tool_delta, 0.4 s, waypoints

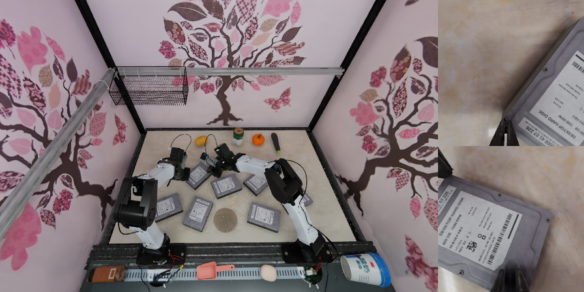R -56 841 526, -63 75 21, 33 1 94, 12. L -195 837 490, 4 92 38, 99 0 -12, 4. Camera 880, 0 77 64, 100 0 0

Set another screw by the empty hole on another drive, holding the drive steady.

R491500508501497501500 L501502502500500499496
